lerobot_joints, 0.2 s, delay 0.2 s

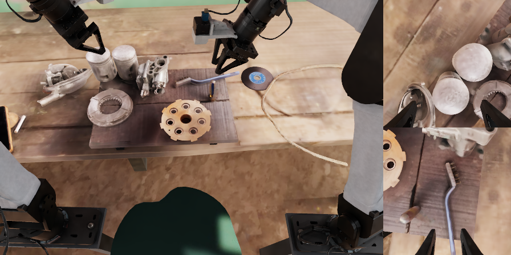R joints 25 122 114 -75 -29 -76, 359 -48 145, -12 48 -87, 97 22 -1, 33. L joints -2 102 99 -73 16 45, 379 254 195, 23 -28 -93, -76 -65 1, 81. Camera -85 6 559, 53 1 -85, 3 -100 0
{"right_j1.pos": 25.5, "right_j2.pos": 122.3, "right_j3.pos": 113.7, "right_j4.pos": -75.0, "right_j5.pos": -28.8, "right_j6.pos": -75.9, "right_grip.pos": 35, "left_j1.pos": -1.7, "left_j2.pos": 101.8, "left_j3.pos": 98.8, "left_j4.pos": -72.7, "left_j5.pos": 16.1, "left_j6.pos": 45.4, "left_grip.pos": 85}

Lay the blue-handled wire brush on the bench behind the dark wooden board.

{"right_j1.pos": 25.9, "right_j2.pos": 122.6, "right_j3.pos": 111.0, "right_j4.pos": -71.7, "right_j5.pos": -28.7, "right_j6.pos": -75.3, "right_grip.pos": 34, "left_j1.pos": -1.8, "left_j2.pos": 101.3, "left_j3.pos": 94.6, "left_j4.pos": -69.1, "left_j5.pos": 16.1, "left_j6.pos": 45.3, "left_grip.pos": 84}
